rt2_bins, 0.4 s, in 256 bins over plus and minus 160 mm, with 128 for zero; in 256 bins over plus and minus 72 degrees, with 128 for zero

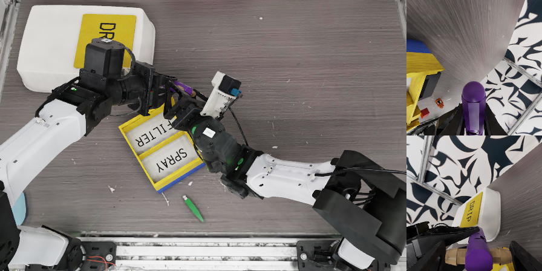R 332 46 165, 89 42 -16, 14 -61 -78, 78. L 354 76 153, 40 -68 -62, 72 -18 67, 23. Camera -8 -7 851, 33 1 -94, 0 -100 -2

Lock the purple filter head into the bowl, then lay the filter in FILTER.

0 128 128 128 128 128 128 41 127 127 128 128 128 128 255
